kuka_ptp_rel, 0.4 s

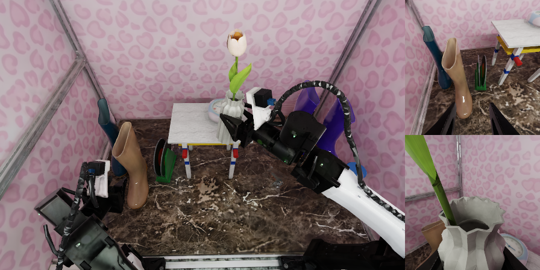R joints 47 71 83 -9 4 0, 291 -21 490, 73 68 3, 68 -73 -1, 60. L joints 52 33 62 -70 52 34, 179 313 331, 90 -12 -41, -14 -99 0, 43. Camera -119 55 892, 64 1 -77, -1 -100 -2

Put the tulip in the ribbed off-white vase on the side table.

R: PTP_REL {A1 -2.84, A2 11.67, A3 6.88, A4 4.53, A5 -0.53, A6 -0.16}
R: GRIP(48.0)
L: GRIP(44.1)
